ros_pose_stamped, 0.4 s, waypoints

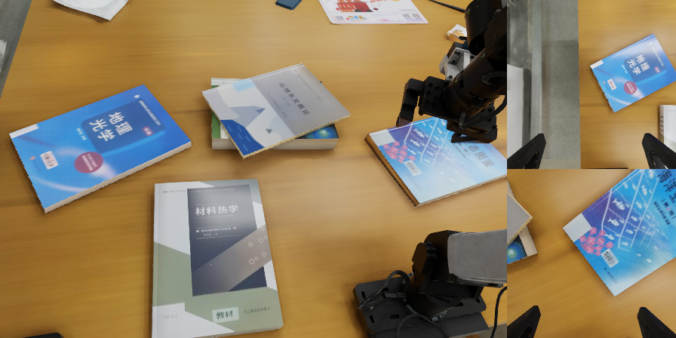R 238 -382 152, 28 -10 -96, -44 -90 -4, 95. L 279 354 318, 47 -1 -88, -2 -100 0, 95. Camera -112 28 567, 58 -18 -80, -18 -98 9
right_pose: {position: {x: 0.2380, y: -0.3819, z: 0.1516}, orientation: {x: 0.962, y: -0.227, z: 0.149, w: 0.014}}
right_gripper: {position: 0.0946}
left_pose: {position: {x: 0.2787, y: 0.3544, z: 0.3181}, orientation: {x: 0.970, y: -0.008, z: 0.245, w: 0.004}}
left_gripper: {position: 0.0946}

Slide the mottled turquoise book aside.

right_pose: {position: {x: 0.1933, y: -0.3917, z: 0.0750}, orientation: {x: 0.923, y: -0.359, z: 0.128, w: 0.046}}
